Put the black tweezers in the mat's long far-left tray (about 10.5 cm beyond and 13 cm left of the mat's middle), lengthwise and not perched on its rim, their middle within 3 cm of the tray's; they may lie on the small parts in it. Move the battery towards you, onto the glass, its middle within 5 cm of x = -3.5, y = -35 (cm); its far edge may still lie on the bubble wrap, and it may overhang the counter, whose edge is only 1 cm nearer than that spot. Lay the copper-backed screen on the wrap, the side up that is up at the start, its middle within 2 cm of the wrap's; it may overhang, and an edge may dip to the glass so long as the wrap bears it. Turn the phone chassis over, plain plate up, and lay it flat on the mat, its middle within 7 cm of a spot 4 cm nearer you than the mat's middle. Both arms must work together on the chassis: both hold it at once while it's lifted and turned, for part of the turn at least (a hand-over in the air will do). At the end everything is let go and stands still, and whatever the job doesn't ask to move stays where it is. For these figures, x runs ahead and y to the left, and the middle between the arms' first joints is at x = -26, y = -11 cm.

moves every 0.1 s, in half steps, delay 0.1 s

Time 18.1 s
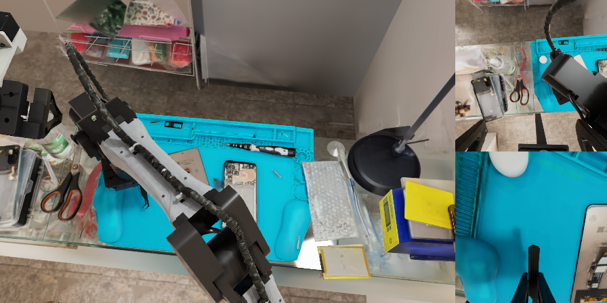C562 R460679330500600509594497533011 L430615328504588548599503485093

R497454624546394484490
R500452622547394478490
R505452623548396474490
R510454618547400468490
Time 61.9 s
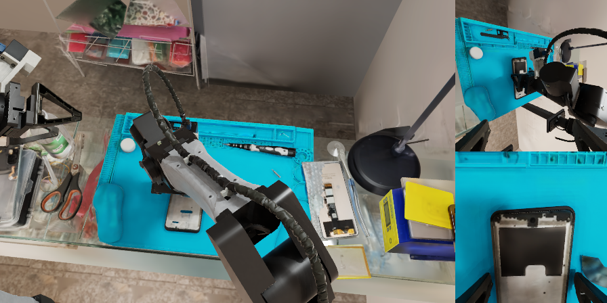C562 R484685328503598521600499491085 L439629332569567526572431488087

R496462503
R495442505
R501414494
R510390478
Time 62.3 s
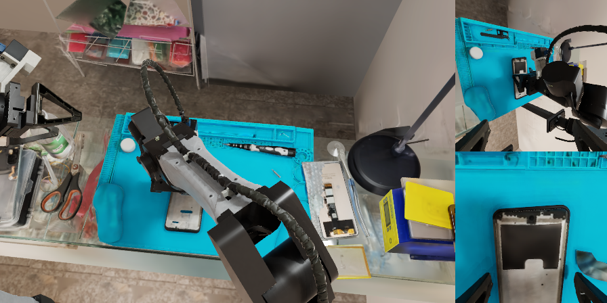C562 R484683328504598520600497492085 L439629332569567526572431488087

R521376466
R522364462507500505500
R515384471507500507500
R512412478507500505500
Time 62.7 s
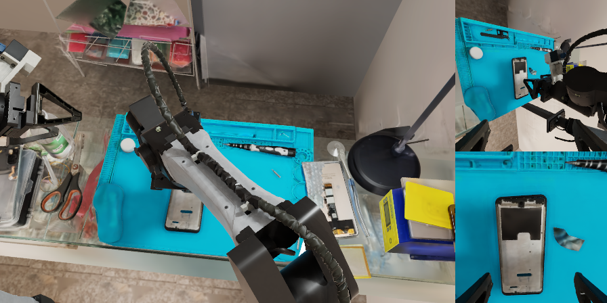C562 R487669324505598519600497492085 L439629332569567526572431488087

R508444486
R503462491
R500464498505500505500
R496464501507500507500
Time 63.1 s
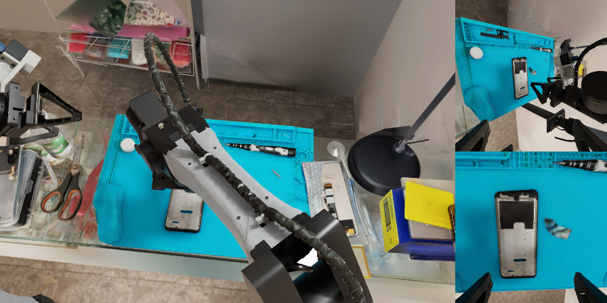C562 R489665321505598518600496492085 L439629332569567526572431488087

R494464501507500507500
R494464503507500507500
R494466503507500507500
R494474503507500505500
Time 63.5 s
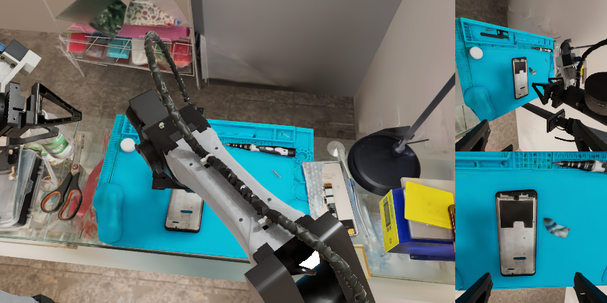C562 R489663321505598520600497492085 L439629332569567526572431488087

R496486501
hold
R496504501
R498504500
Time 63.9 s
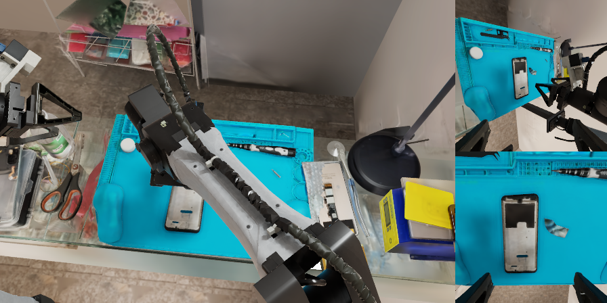C562 R488660321503598522600499492085 L439629332569567526572431488087

R498504500
R498504500
R498504500
R498504502
R500504502
R500504502
R500506502
R500506502
R500504502
R500504502
R500504502
R500504502
R500504502
R502506500
R502504500
R502504500
R502504500
R502504500
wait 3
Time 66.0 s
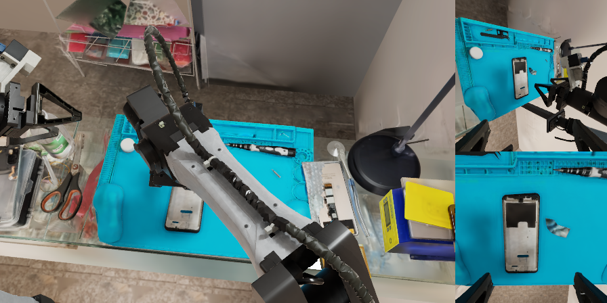C562 R488660321503598522600499492085 L439629332569567526572431488087

hold
hold
hold
hold
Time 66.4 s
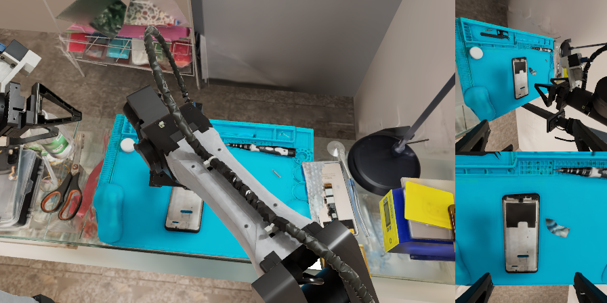C562 R488660321503598522600499492085 L439629332569567526572431488087

done
